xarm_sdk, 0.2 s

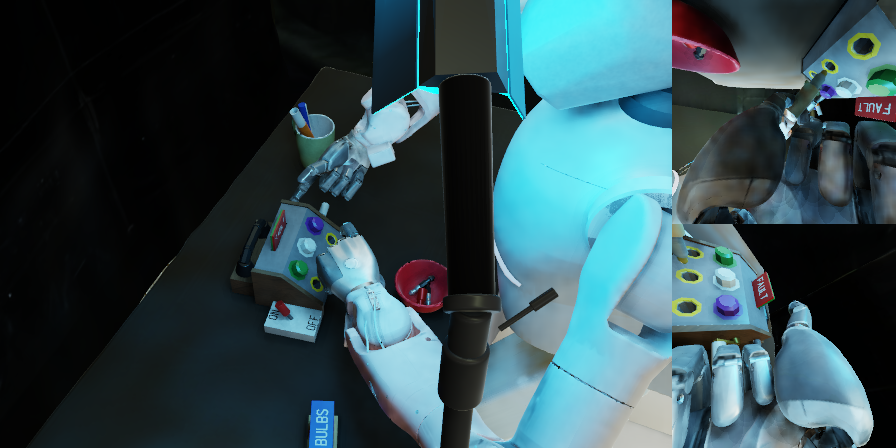R 525 -61 115, 19 98 -4, -29 9 95, 78, tips -53 -56 200, -50 -148 199, -20 -80 96, 0 -81 91, 19 -87 80. L 398 24 106, 32 -66 -68, 76 -26 60, 20, tips -40 85 196, -39 115 196, -19 77 100, 2 78 95, 21 84 84. Camera 150 739 984, 25 -63 -73, -93 -36 0
right.set_servo_cartesian([524.6, -61.0, 114.7, 92.2, 17.5, 169.9])
right.set_gripper_position(702)
right.move_thumb(-53.4, -56.0, 200.5)
right.move_index(-49.8, -147.6, 199.0)
right.move_middle(-19.6, -80.3, 96.3)
right.move_ring(0.3, -80.7, 91.0)
right.move_little(18.6, -86.9, 80.2)
left.set_servo_cartesian([397.6, 23.7, 105.6, 138.5, 24.5, 51.2])
left.set_gripper_position(174)
left.move_thumb(-39.9, 85.5, 195.7)
left.move_index(-38.9, 115.1, 196.3)
left.move_middle(-19.4, 76.8, 99.8)
left.move_ring(2.4, 77.9, 94.8)
left.move_little(20.5, 83.7, 84.0)

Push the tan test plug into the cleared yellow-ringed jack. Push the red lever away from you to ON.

right.set_servo_cartesian([519.6, -55.5, 114.5, 92.0, 17.1, 170.5])
right.set_gripper_position(717)
right.move_index(-49.9, -147.8, 199.0)
left.set_servo_cartesian([397.7, 23.7, 105.7, 138.5, 24.6, 51.2])
left.set_gripper_position(42)
left.move_thumb(-39.9, 85.4, 195.7)
left.move_ring(2.4, 78.0, 94.7)
